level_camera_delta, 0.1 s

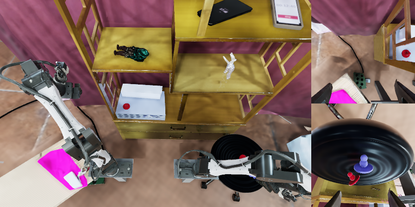R 525 967 129, -30 90 32, -75 -2 -66, 65. L -389 672 444, 1 87 49, 100 0 -3, 92. Camera 983, -1 87 49, 100 1 0

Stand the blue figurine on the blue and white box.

R504499501500501499501 L500500500500500500500
